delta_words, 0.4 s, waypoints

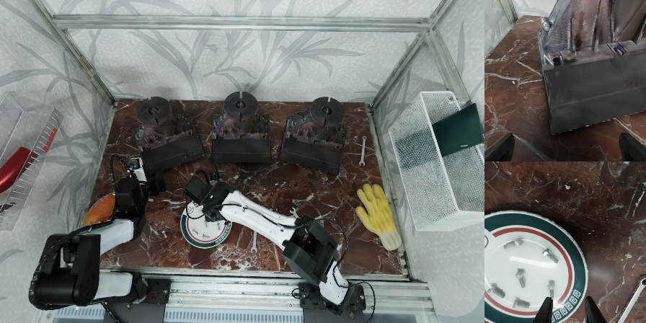R -73 850 221, -2 99 17, 98 -2 20, 29. L -351 852 357, -12 48 87, 99 1 14, 94. Camera 927, -1 90 43, 100 1 0

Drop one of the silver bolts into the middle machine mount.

R left 21 down 23 near 21 tipnear 11 ccw 1 tipright 2 close 1
